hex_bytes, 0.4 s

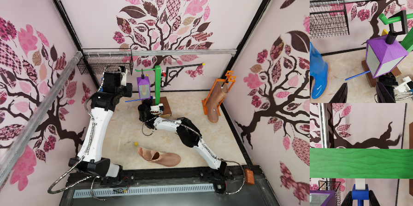R -29 696 617, 25 2 97, 2 100 -2, 19. L -154 480 517, 13 50 86, 99 0 -15, 43. Camera 911, 0 77 64, 100 0 0

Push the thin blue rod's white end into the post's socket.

87A80183A800800800FFF80080080080080080083A
